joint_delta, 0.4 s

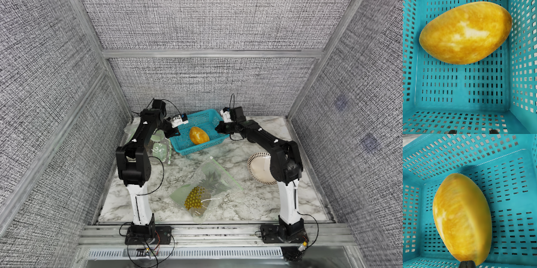R joints 22 125 103 -23 -22 24, 520 -27 145, 48 59 -65, 28 -80 -52, 0. L joints -4 119 110 -60 26 60, 474 195 171, 30 -46 -84, -92 -37 -12, 25. Camera -121 66 887, 63 0 -78, -1 -100 0

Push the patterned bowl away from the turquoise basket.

R532305393310691536500 L452363383393414439477
